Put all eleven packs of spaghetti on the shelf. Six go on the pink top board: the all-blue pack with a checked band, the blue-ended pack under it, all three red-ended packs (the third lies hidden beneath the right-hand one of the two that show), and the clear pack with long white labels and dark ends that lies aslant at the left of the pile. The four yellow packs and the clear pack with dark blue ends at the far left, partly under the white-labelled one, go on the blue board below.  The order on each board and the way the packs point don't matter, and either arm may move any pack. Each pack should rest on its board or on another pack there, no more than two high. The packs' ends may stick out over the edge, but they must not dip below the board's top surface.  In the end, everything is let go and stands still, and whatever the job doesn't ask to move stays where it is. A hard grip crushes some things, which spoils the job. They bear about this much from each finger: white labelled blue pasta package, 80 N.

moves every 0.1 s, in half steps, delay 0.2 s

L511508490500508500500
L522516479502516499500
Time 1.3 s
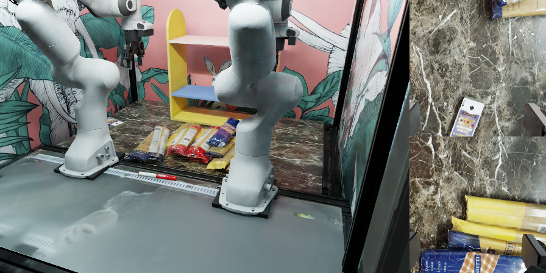C524 R564573551501600498470498405085e526486441 L421572603500600498469498405085e383487492

L537526468502524499500
L544532461501530497500
L547534458501532497500
L547534458503532497500
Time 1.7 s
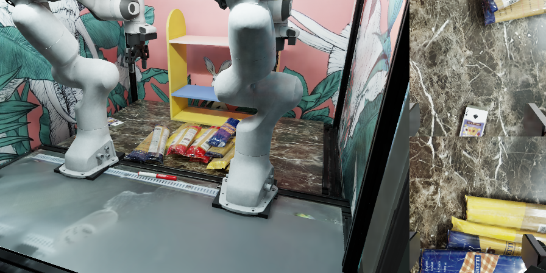C524 R564573551501600498470498405085e526486441 L426576598499600499456499410085e380488490

L545532459503532497500
L546532461501532497500
L546532461501530497500
L547532460501530497500
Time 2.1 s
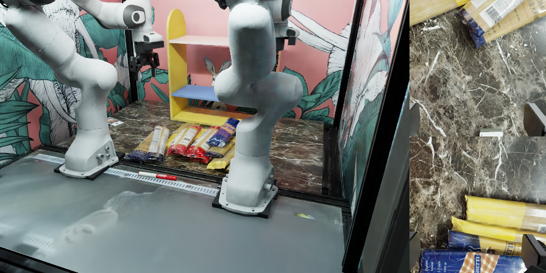C524 R564573551501600498470498405085e526486441 L436583589501600501435501424085e375490490

L547534458501532497500
L547534460501532497500
L547534460501532497500
L547534460501532497500
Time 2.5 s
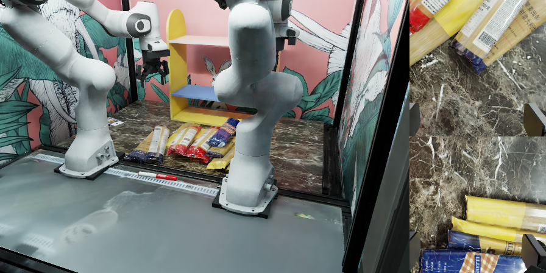C524 R564573551501600498470498405085e526486441 L445589581502600502418502442085e371489492

L547534460501530497500
L547534460499530496500
L547534460499532496500
L547534460499532498500
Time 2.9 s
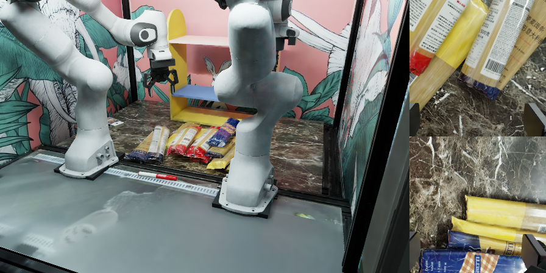C524 R564573551501600498470498405085e526486441 L455596573504600502407504463085e371487498

L547534460501532497500
L549534459499532496500
L547534460499530496500
L547534458499530498500
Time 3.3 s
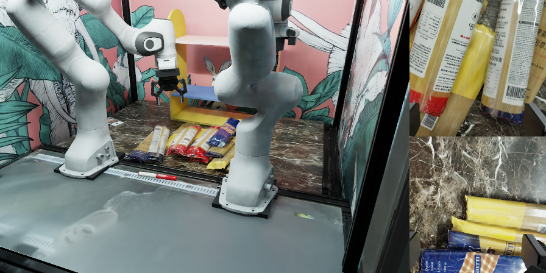C524 R564573551501600498470498405085e526486441 L465603564506600501401506488085e375484506

L546536461499530498500
L541536466499526498500
L526526483499514498500
L517526488499508498500
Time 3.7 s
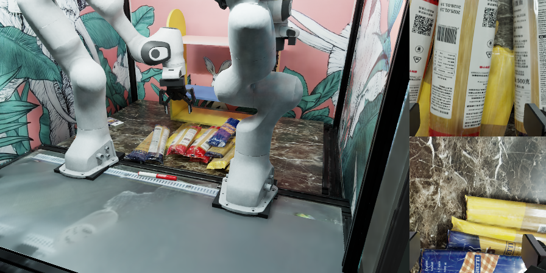C524 R564573551501600498470498405085e526486441 L474611556507600500401507511085e383480514

L512526492499508498500
L511532490497508499500
L510526492
L509516495500504500500
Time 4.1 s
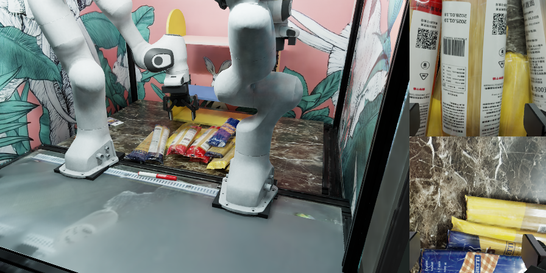C524 R564573551501600498470498405085e526486441 L477616553508600499402508518085e390479519

L505514496
L503516497
L502516499
L502516499
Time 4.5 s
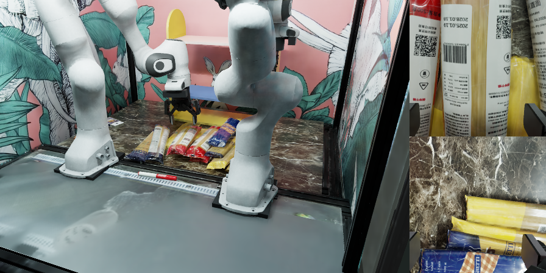C524 R564573551501600498470498405085e526486441 L478620552508600498403508521085e395479522

L502514499
L502510499
L502504499
hold
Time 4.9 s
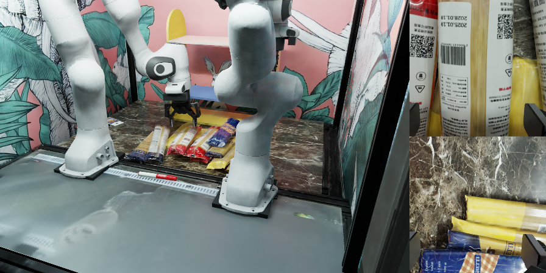C524 R564573551501600498470498405085e526486441 L478623552508600499402508521085e399479523

hold
L503514497
L503528497
L505546496497500499500
L506550498
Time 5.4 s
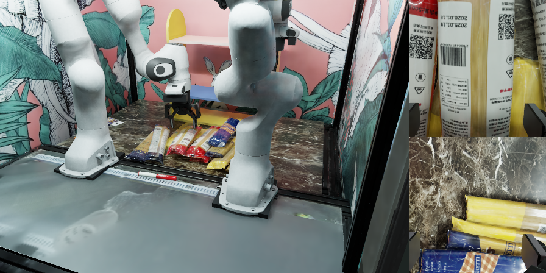C524 R564573551501600498470498405085e526486441 L478625552508600499402508521085e401479524

L506546498
L504540501
L503530501
L501526502
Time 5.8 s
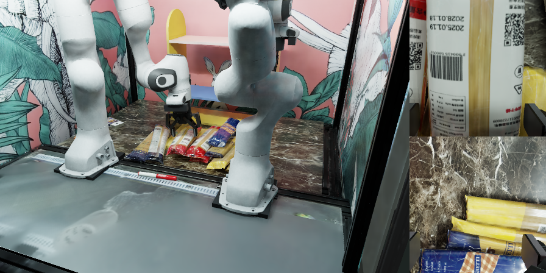C524 R564573551501600498470498405085e526486441 L479633552508600498403508521085e412481530

L502512499
L502504499
L502500499500500500494
L502500499500500500494
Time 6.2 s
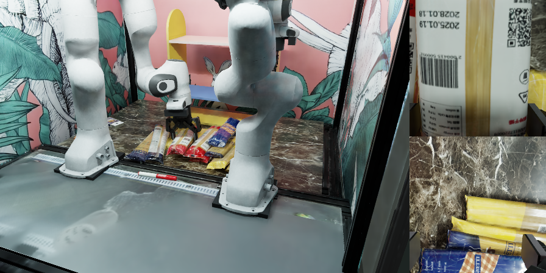C524 R564573551501600498470498405085e526486441 L479638552508600498403509521085e418483533

L502500499500500500490
L499500498500500500494
L499498498500500500486
L501500497500500500489
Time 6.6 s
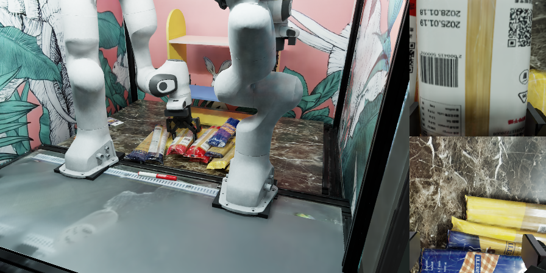C524 R564573551501600498470498405085e526486441 L479638552508600498403509521076e418483533

L501500497500500500460
L501498497500500500460
L500498500500500500460
hold
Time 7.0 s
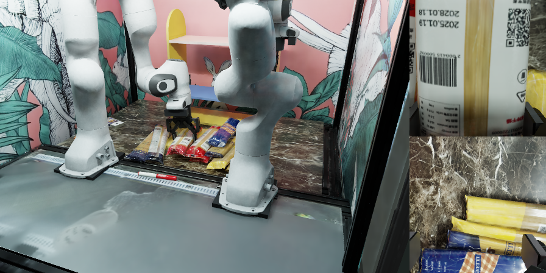C524 R564573551501600498470498405085e526486441 L479638552509600498403509521075e418482532

L500488500
L500478500
L501458502
L499448504
L497452503
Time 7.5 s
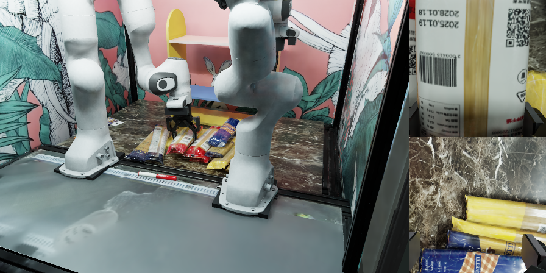C524 R564573551501600498470498405085e526486441 L480635551508600497403509521075e415482531

L498462505
L498484505
L498494507
L499500504
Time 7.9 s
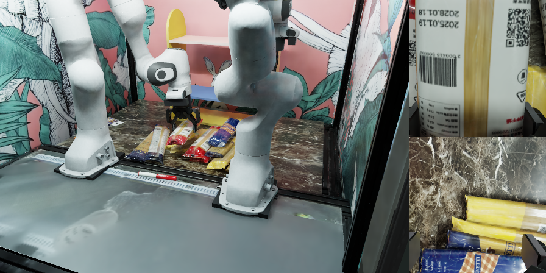C524 R564573551501600498470498405085e526486441 L479627551508600498403509521074e405479526

L499498504
L502498506
L502498506
L501498504
hold
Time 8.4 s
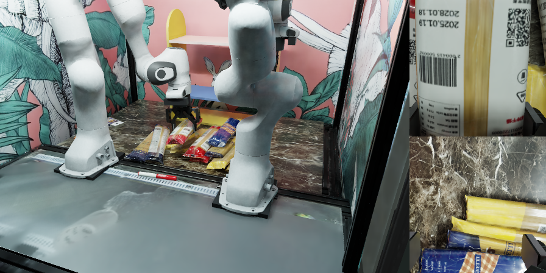C524 R564573551501600498470498405085e526486441 L479627551508600498403509521074e404479526

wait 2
R492506503500492500500 L499482503
R484514503501482497500 L499466504
R475522507501476497500 L500442506501502502490
R472526505501474497500 L500432506501504504490
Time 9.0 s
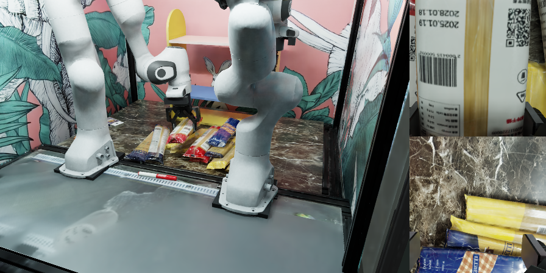C524 R563574552501600498474498403085e526486441 L479625552509600498403509521074e402479525

R480518505501478497500 L500444506
R482518504503480497500 L499446504501502502490
R480518505501478497500 L498444505
R476520504502478499500 L499430509503502501490
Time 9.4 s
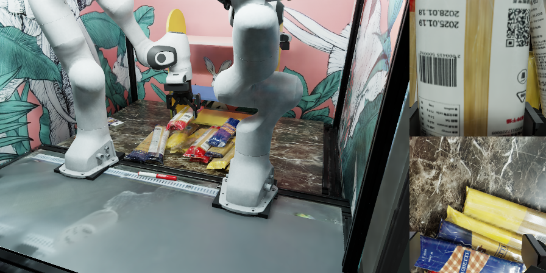C524 R558579553503600499491499400085e528487440 L480612553507600499403508523074e389479518

R477520508502476499500 L499426509503504501490
R479520507504476499500 L500432506
R479522505501478497500 L502436506499502503490
R479522505501476497500 L501432508501504504490
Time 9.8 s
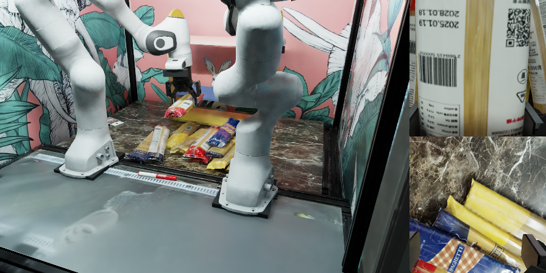C524 R553582554504600501509501400085e530487439 L480599555507600500403507525074e379481513

R477520508501476497500 L499430509
R479520507504478499500 L500432506
R479522505504478499500 L500432506501502502490
R479522505502476499500 L500432506
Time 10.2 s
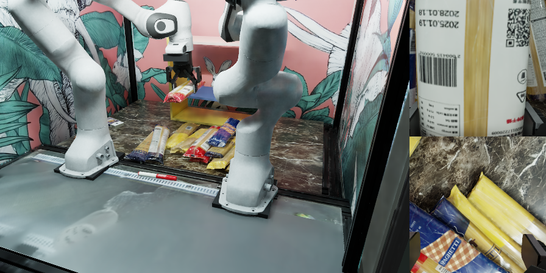C524 R548587555506600503526502404085e533486440 L480585557505600501404505527074e373483510

R479520505502476499500 L501430508501504502490
R477520508502476499500 L501430508
R477522508502476499500 L500432506501504502490
R477522508502478499500 L502432506
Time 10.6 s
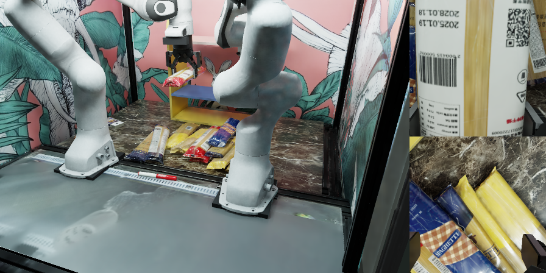C524 R543591556506600506543503410085e535486441 L480570558505600502404504529074e369485508

R479520507504478499500 L501430508501504504490
R479520505504476499500 L501430508
R479522505502476499500 L503432508501502502490
R477522508503476501500 L505434513501504502490
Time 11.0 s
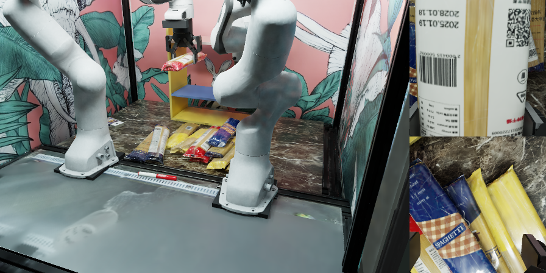C524 R538595557505599509559504419085e537485443 L480556560503600503405502531074e369485507

R478522510503476501500 L507434521
R479520505503478501500 L510438522501502502490
R473526507502474499500 L514446533
R467530509504466501500 L517454543501504502490
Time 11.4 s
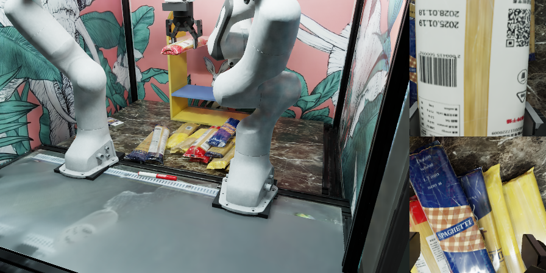C524 R533599558503599511572505431085e539483446 L480542563502600504406501533074e371484508

R465542510504466501500 L522468558
R467548509504466501500 L526478563
R475554509503472501500 L528492560
R479560507501480502500 L528498560
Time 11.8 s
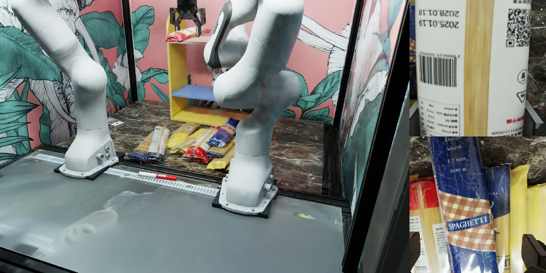C524 R527605559501599514585507448085e541481452 L483534571502600505406500534074e376482512

R491550505501490502500 L528502562
R495536504 L529502564
R501514502 L529502564
L528502562
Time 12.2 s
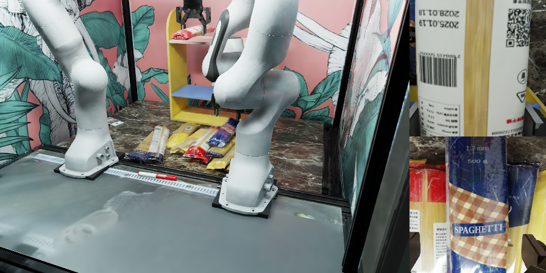C524 R523617561498599515592508462085e540478468 L489534585502600505406500534074e386479519

L528502562
L528502562
L529502564
L529502564
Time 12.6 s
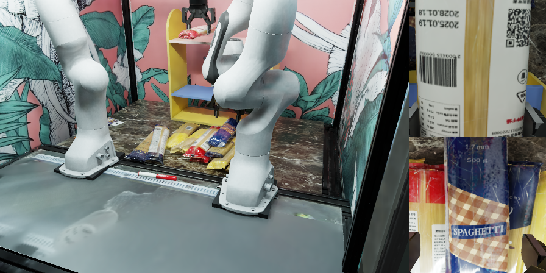C524 R523618561498599515592508462085e540478470 L494534599502600505406500534074e395479526

L529502564
L528502562
L528502562
L528502562
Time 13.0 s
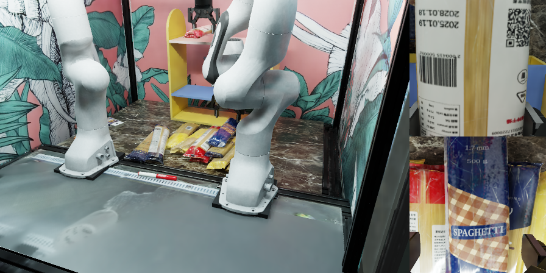C524 R523618561498599515592508462085e540478470 L499535612502600505406500534074e404480534

L528502562
L528502560
L528502560
L530502562
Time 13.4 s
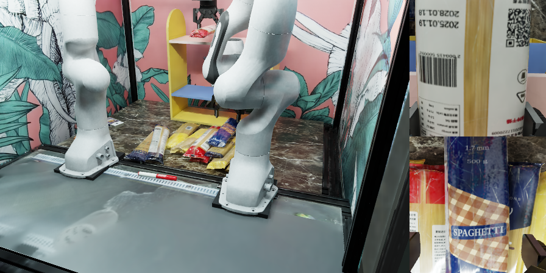C524 R523618561498599515592508462085e540478470 L504536625501600505406500534074e413483542

L530504562
L529506558
L518504534
L515508524
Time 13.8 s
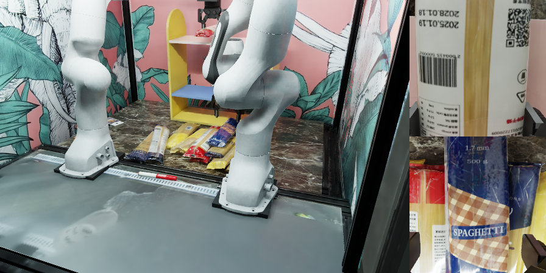C524 R523618561498599515592508462085e540478470 L509537639501600505406500534074e422488551

L514512523
L514512523
L513516519
L511512513
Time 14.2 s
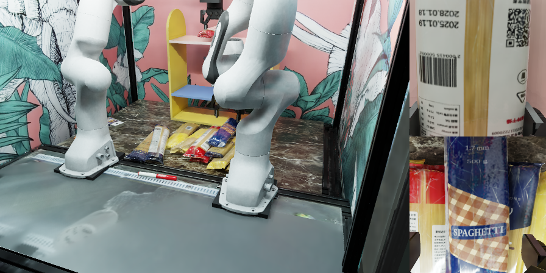C524 R523618561498599515592508462085e540478470 L511539645501600505406500534074e427492557

L511514513
L508514512
L510510509
L509506507
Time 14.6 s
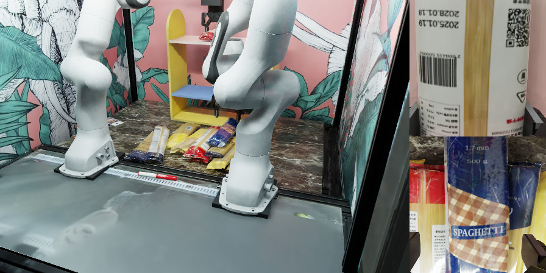C524 R523618561498599515592508462085e540478470 L512542648501600505406500534074e429495559

L510510509
L510514509
L509510507
L505502502500500500514
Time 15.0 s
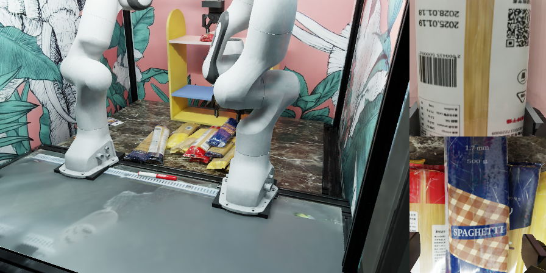C524 R523618561498599515592508462085e540478470 L513544650501600505406500534074e430496561

L504498499500500500510
L504500499500500500510
L504502499500500500510
L503504497
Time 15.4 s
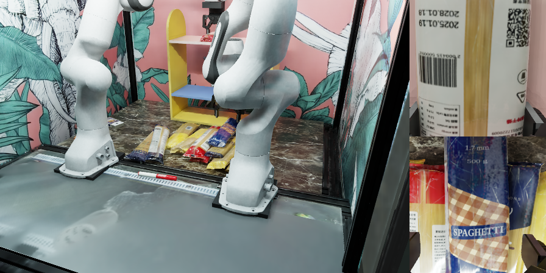C524 R523618561498599515592508462085e540478470 L514544651501600505406500534078e431497562

L503506497
hold
hold
hold
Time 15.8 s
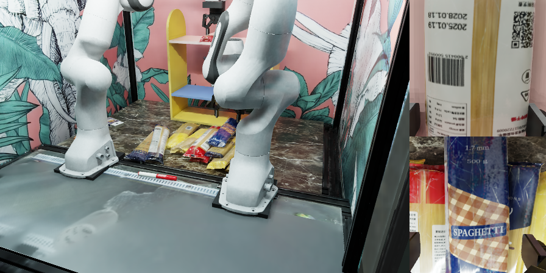C524 R523618561498599515592508462085e540478470 L514544650501600505406499534085e431497561

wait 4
R500514500 L499484496
R500526500 L495470491
R499542503 L489450474
R501548502 L485444463
R501544502 L480460448
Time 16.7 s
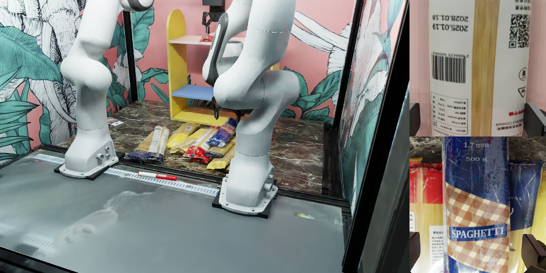C524 R523622561498599515592508462085e539478474 L514540649501600505406500534085e430496561

R501540504 L475482441
R499528504 L471500436
R501524502 L472498438
R501512502 L472498438
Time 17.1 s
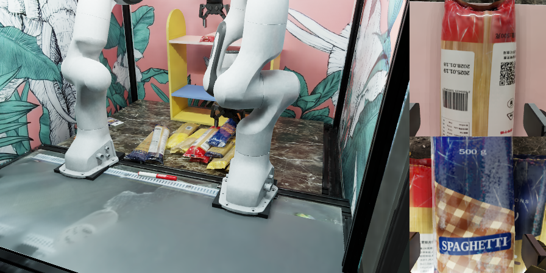C524 R523630561498599515592508462085e537479486 L510533638501600504406500534085e424490554

R501504502 L474498437
R499500503502500499494 L474500437
R500500500501500497494 L472498438
R502500499500500500490 L470500438
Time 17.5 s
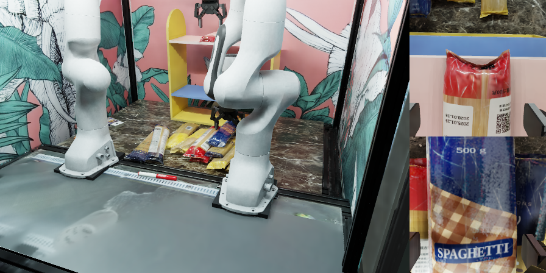C524 R523632561498599515592508462084e536480490 L505532625502600504406500534085e415483544

R502500499500500500494 L471504440502498499500
R497500499500500500487 L469514441502492499500
R499500498500500500491 L466522444501490502500
R503498501500500500460 L462534452501486502500
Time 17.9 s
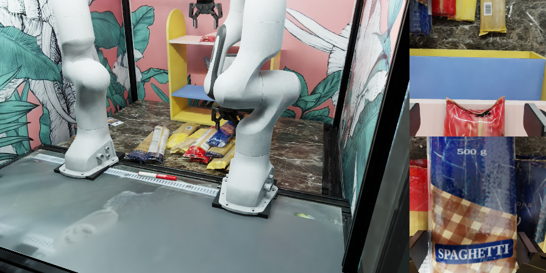C524 R523632561498599515592508462071e536480490 L499532613502600504406500533085e405480535

R500498500500500500460 L462538458500482500500
R500500500500500500460 L461548467500480500500
R500500500500500500460 L462550471500478500500
R500492500500500500460 L469550477500478500500
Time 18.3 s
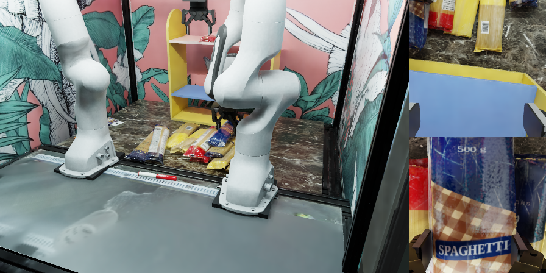C524 R523632561498599516592508462061e536480490 L492538603501600503402500521084e397479527

R500486500500500500460 L472544480500482500500
R500482500 L478532485500486500500
R499474503 L483524489500488500500
R498472501 L488518491500492500500
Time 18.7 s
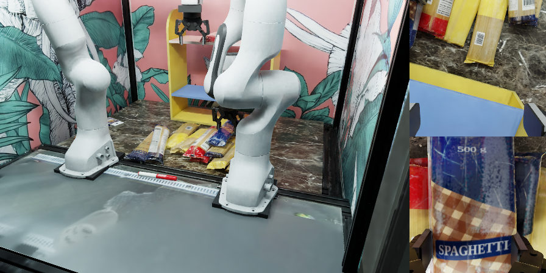C524 R523631561498599515592507462060e536479488 L485548599500600503400500507084e391479522

R499470503 L491514493500494500500
R498476501 L491510493
R499488503 L492506494
R499488503 L497504497
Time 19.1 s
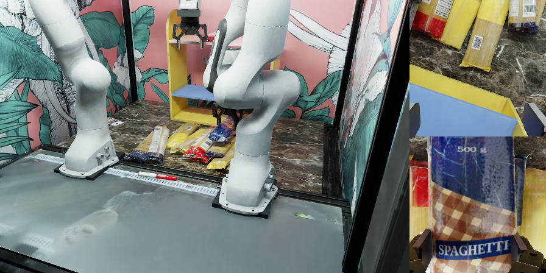C524 R523626561498599515592507462060e537478481 L483551597500600502400500501084e390479521

R497484503
R497480503
R497480503
R499488503
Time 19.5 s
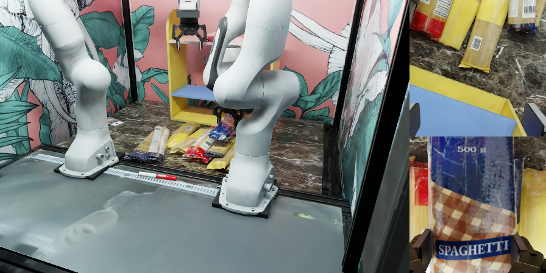C524 R523624561499599515592507462060e538478478 L483551597500600502400500501084e389479520

R499492503
R499496503
R497496503
R497496503
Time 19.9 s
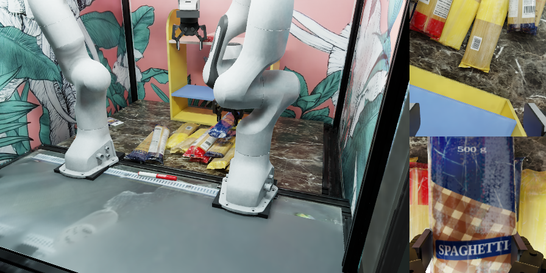C524 R523622561499599515592507462060e539478475 L483552597500600502400500501084e389479520

R497496503
R499496503
hold
hold
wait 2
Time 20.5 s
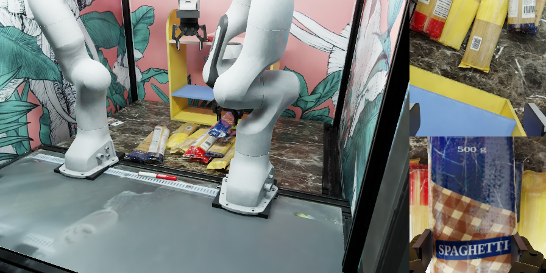C524 R523622561498599516592508462060e539478474 L483552597500600503400500501084e389479520

R503484501 L494510489501498502500
R504468501 L489522481
R507444502 L481534471499500504500
R507432502 L481536469500500506500
R506444500 L485528476
R506446500 L490524478501500504500
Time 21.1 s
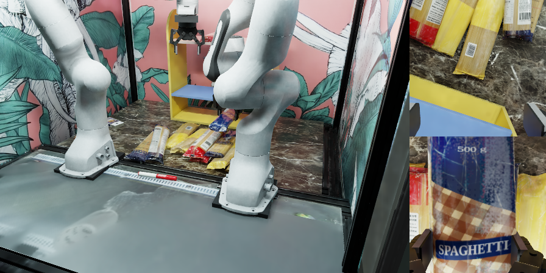C524 R524614561498599516592508462060e541479465 L480557592497600502400497500084e387479518

R508444499500498500490 L484528478500500506500
R510432503 L484530474500500506500
R510428503 L486530473502500506500
R509434501500500500490 L484528474501500504500
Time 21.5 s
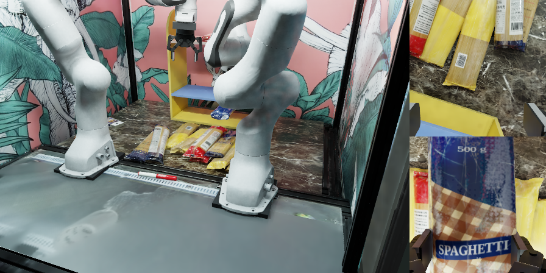C524 R526601562498599516592508463060e544482451 L477563587494600501400494500084e385480515

R510434503 L483530474500500506500
R511432500 L485532476
R511432502 L487530475500498506500
R510434505500500500490 L484530474
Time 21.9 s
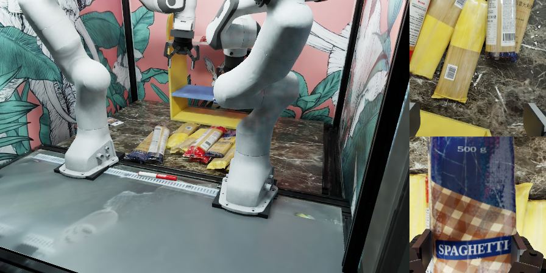C524 R527587562497598517593509463060e547486440 L474569581490599501401490500084e383480513

R511432502 L486528471500500506500
R511432502 L486530471
R511432502502500499490 L486530473501500504500
R512432504 L486530473499500504500
